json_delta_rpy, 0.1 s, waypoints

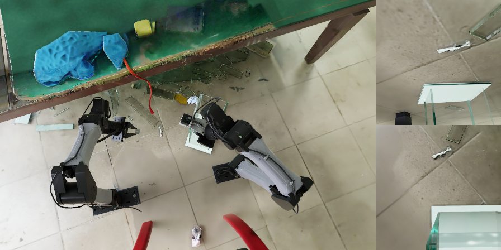R 171 -127 304, 29 45 -84, 83 -55 -1, 6. L 271 131 150, -8 -55 -83, 93 -33 13, 22. Camera -1 -48 1160, 23 -6 -97, -24 -97 0

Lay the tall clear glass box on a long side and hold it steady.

{"right": {"position": {"x": -1.8, "y": 43.7, "z": 29.5}, "rotation": {"roll": 3.9, "pitch": 0.9, "yaw": -9.5}, "grip": 0.00}, "left": {"position": {"x": 0.4, "y": -0.5, "z": -0.2}, "rotation": {"roll": 0.3, "pitch": -0.2, "yaw": -0.2}, "grip": 0.18}}
